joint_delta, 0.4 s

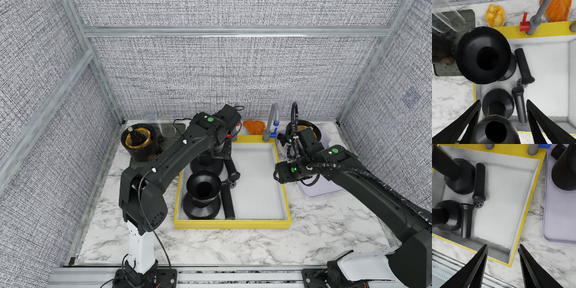R joints 26 78 70 -54 -3 13, 294 -154 184, 38 23 -89, 26 -96 -14, 50. L joints -37 110 109 -72 -17 -31, 373 87 209, 41 5 -91, -4 -100 -8, 72. Camera -132 76 862, 64 0 -77, 0 -100 0

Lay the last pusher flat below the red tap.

R594561517560526630501 L577359387563576635501
